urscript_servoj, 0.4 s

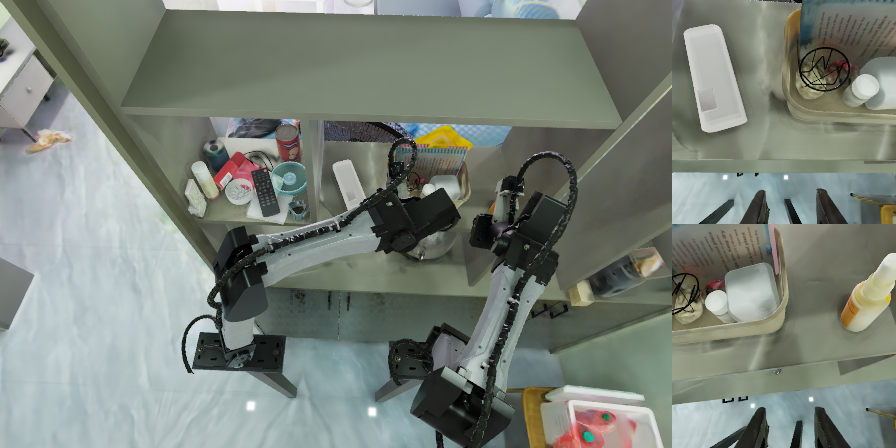R joints -30 54 55 -51 -21 -14, 252 -306 526, 70 0 -71, -10 -99 -11, 30. L joints -65 105 100 -60 -38 -60, 272 -112 530, 70 -4 -71, 3 -100 9, 30. Camera -148 -3 1207, 49 2 -87, 4 -100 0
servoj([-0.5220, 0.9343, 0.9590, -0.8887, -0.3584, -0.2384]) # right
rq_move(174) # right
servoj([-1.1430, 1.8306, 1.7386, -1.0431, -0.6676, -1.0532]) # left
rq_move(173) # left

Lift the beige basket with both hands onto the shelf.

halt
